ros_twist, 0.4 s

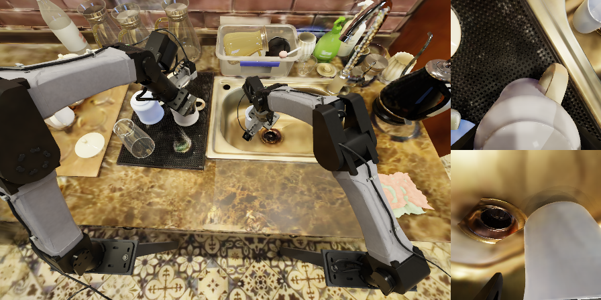R 508 -134 81, 35 -22 -91, 62 79 5, 49. L 456 170 236, 29 -19 -94, -54 -84 0, 86. Camera 56 0 734, 43 3 -90, 4 -100 -2

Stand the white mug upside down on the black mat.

right_twist: {linear: {x: 0.000, y: 0.000, z: 0.001}, angular: {x: 0.00, y: 0.00, z: 0.00}}
right_gripper: {position: 0.050}
left_twist: {linear: {x: 0.000, y: 0.000, z: 0.000}, angular: {x: 0.00, y: 0.00, z: 0.00}}
left_gripper: {position: 0.046}
